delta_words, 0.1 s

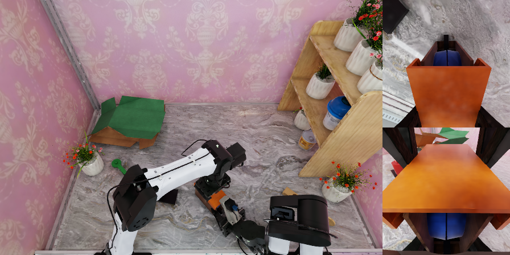R 97 846 295, -60 28 75, 78 0 63, 44. L 70 777 328, 0 100 1, 78 0 62, 62. Camera 891, 0 78 62, 100 0 0

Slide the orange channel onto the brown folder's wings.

R close 5 L left 1 down 1 near 2 tipnear 1 cw 1 close 11
